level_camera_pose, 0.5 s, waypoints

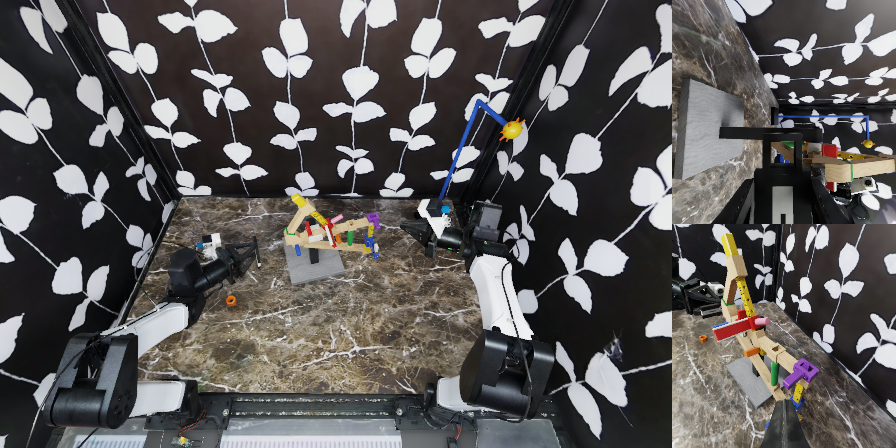R 182 595 484, -86 19 48, 46 -12 88, 0. L -227 707 481, 68 17 71, 17 -98 6, 39. Camera 892, 1 77 64, 100 -1 0
R546649371414519548546488588000 L443677370568517571517402506039

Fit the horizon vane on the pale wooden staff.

R545649371414519548546488588000 L455670363569498572498400498000
